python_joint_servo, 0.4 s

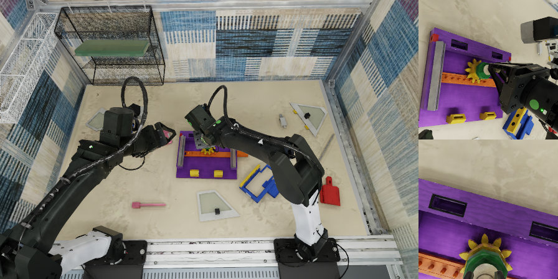R joints 45 117 89 -36 16 28, 382 8 93, 49 11 -87, 22 -97 0, 15. L joints -20 66 56 -32 18 -42, 303 140 229, 54 -54 -65, 2 -76 65, 79. Camera -102 -11 898, 51 1 -86, -1 -100 -2
right.servo_j([0.778, 2.034, 1.561, -0.623, 0.278, 0.486])
right.gripper.move(0.015)
left.servo_j([-0.347, 1.157, 0.981, -0.558, 0.322, -0.724])
left.gripper.move(0.079)

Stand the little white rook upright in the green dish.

right.servo_j([0.777, 2.053, 1.543, -0.594, 0.280, 0.484])
right.gripper.move(0.000)
left.gripper.move(0.078)
